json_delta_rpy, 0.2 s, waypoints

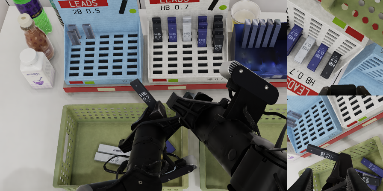R 260 -3 324, 68 35 -65, -16 -79 -59, 25. L 315 77 168, 88 0 -48, -27 82 -51, 19. Camera -3 -3 879, 44 14 -89, 10 -99 -10

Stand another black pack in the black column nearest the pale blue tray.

{"right": {"position": {"x": 14.5, "y": 18.1, "z": -27.2}, "rotation": {"roll": -3.2, "pitch": 1.6, "yaw": -2.6}}, "left": {"position": {"x": 0.7, "y": -2.0, "z": 6.8}, "rotation": {"roll": 20.8, "pitch": 0.7, "yaw": -11.6}, "grip": 0.08}}
